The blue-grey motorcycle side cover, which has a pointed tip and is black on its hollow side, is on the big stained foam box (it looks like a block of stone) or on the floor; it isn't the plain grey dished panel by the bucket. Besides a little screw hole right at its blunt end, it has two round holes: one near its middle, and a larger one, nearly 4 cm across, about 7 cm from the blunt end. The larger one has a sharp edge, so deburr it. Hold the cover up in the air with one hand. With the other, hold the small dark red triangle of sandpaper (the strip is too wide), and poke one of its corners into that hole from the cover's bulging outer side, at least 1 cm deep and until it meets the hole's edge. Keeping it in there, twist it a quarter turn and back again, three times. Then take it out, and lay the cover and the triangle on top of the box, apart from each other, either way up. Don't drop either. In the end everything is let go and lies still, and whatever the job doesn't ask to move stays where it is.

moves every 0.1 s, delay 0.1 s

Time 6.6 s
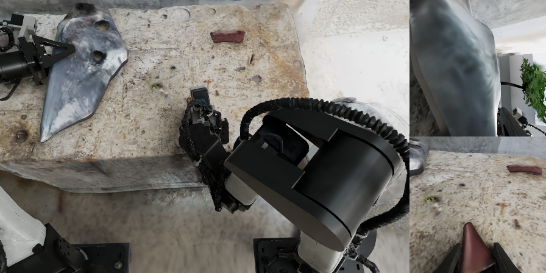C570 R497650325480541589598501522038 L428636353584528547533406498043

R502505497 L529455499500499500492
R502505497 L530461502500498501490
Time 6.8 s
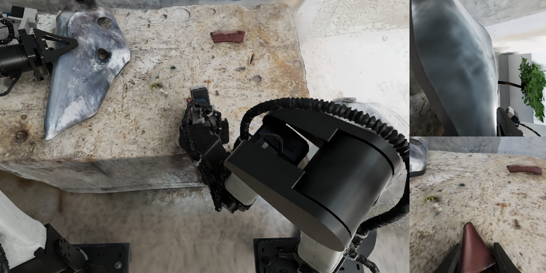C570 R497650325480541589598501522038 L432629353584528546533406497036

R502505497 L531468502500497501494
R502505497 L526476503500497501494
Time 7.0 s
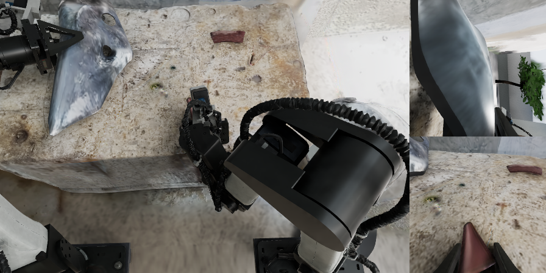C570 R497650325480541589598501522038 L438623352585528545532405497030

R502505497 L520481506500496502500
R502505497 L508489507501495502500
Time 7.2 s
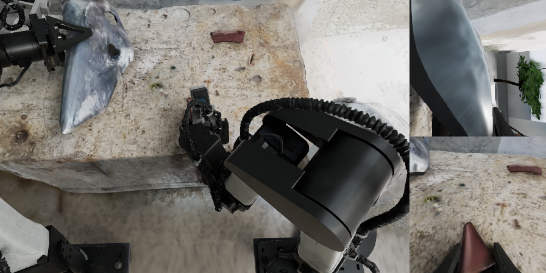C570 R497650325480541589598501522038 L444619352586527544532405498027

R502505497 L501493505501495502500
R502505497 L496495504502496503500
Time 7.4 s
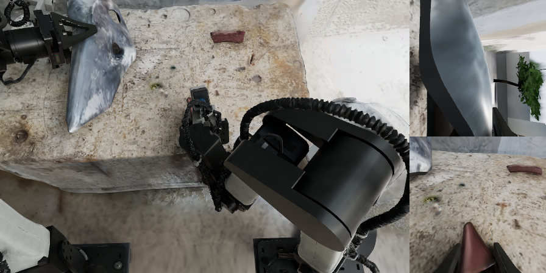C570 R497650325480541589598501522038 L446618352585528544531405499026

R502505497 L496495504502496503500
R502505497 L496495503503497503500
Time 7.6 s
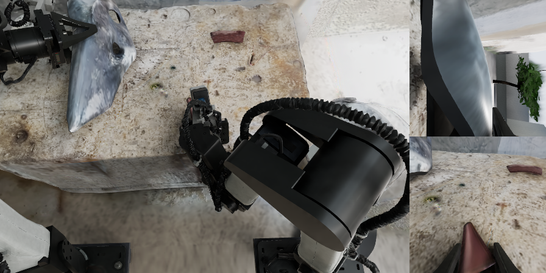C570 R497650325480541589598501522038 L446618352585528545531405500026

R502505497 L496495503503497503500
R502505497 L497496503503498503500
